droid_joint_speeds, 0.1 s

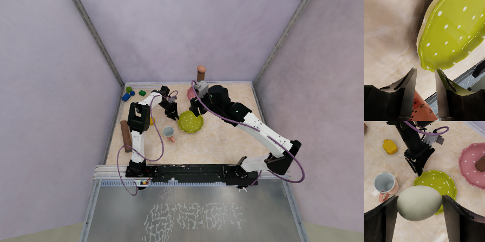R joints 46 76 83 -32 2 0, 281 -20 343, 63 64 -44, 71 -70 0, 58. L joints -16 128 98 -53 33 -12, 371 97 59, -6 -56 -83, -8 -82 56, 25. Camera -167 25 965, 49 3 -87, 1 -100 -3

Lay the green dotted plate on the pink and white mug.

[0.00, 0.00, 0.00, 0.00, 0.00, 0.00, 0.40, -0.03, 0.02, -0.09, 0.16, 0.01, -0.12, 0.73]
